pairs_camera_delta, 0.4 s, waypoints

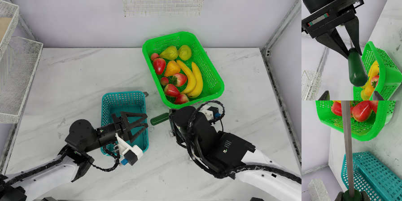R 71 43 653, -30 -36 88, 23 87 43, 20. L -22 65 636, 93 -32 20, 5 63 77, 47. Camera 799, 1 -48 -88

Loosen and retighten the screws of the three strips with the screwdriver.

R: position x=-2 y=-4 z=-5 rotation rx=+0.8 ry=-0.8 rz=+0.2 grip=-20 | L: position x=+0 y=+0 z=+0 rotation rx=+0.1 ry=+0.1 rz=+0.1 grip=-1
